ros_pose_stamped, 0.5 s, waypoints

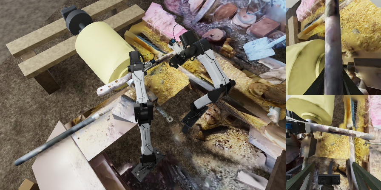R 272 -273 311, 49 1 -87, 1 -100 0, 92. L 424 -128 196, 27 -49 -83, -90 18 -40, 35. Camera -100 377 1208, 34 -34 -88, -71 -71 0
right_pose: {position: {x: 0.2723, y: -0.2731, z: 0.3111}, orientation: {x: -0.968, y: -0.005, z: -0.253, w: 0.001}}
right_gripper: {position: 0.0922}
left_pose: {position: {x: 0.4244, y: -0.1279, z: 0.1964}, orientation: {x: 0.572, y: -0.767, z: 0.288, w: 0.039}}
left_gripper: {position: 0.0347}

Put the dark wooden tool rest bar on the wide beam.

right_pose: {position: {x: 0.2723, y: -0.2731, z: 0.3112}, orientation: {x: -0.967, y: -0.005, z: -0.253, w: 0.001}}
left_pose: {position: {x: 0.4209, y: -0.1202, z: 0.2338}, orientation: {x: 0.570, y: -0.752, z: 0.326, w: 0.046}}
left_gripper: {position: 0.0000}
